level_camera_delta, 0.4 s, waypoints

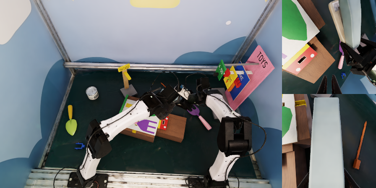R 209 847 518, -62 72 31, 48 3 88, 44. L 129 768 421, 37 85 37, 67 -52 53, 10. Camera 963, -1 83 56, 100 1 0

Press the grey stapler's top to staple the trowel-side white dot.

R562468378507474501488 L506531497491492501501
